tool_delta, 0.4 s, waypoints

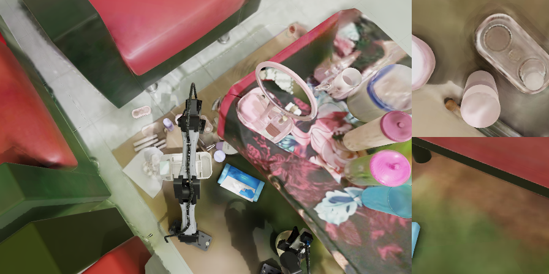R 353 996 -148, 35 53 77, 91 -1 -41, 0. L -50 1103 309, 4 97 23, 98 1 -21, 55. Camera 1222, 0 97 22, 100 0 0

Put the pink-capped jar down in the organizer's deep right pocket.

R500500500500500500501 L497500547499492500499
